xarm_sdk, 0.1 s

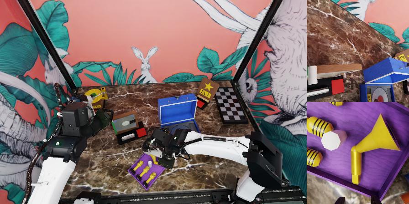R 173 1 73, 9 18 -98, 94 -35 2, 23. L 303 220 284, 79 -33 -51, 8 -77 63, 27. Camera -86 54 827, 63 -3 -78, -6 -100 -1
right.set_servo_cartesian([172.5, 0.9, 72.6, 178.8, -11.4, 70.0])
right.set_gripper_position(204)
left.set_servo_cartesian([303.4, 220.0, 284.4, 129.0, -35.9, 41.9])
left.set_gripper_position(235)

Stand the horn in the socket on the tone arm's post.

right.set_servo_cartesian([168.9, 0.1, 60.1, 179.9, -10.0, 70.3])
right.set_gripper_position(201)
left.set_servo_cartesian([303.4, 220.2, 284.4, 129.0, -36.0, 41.8])
left.set_gripper_position(231)
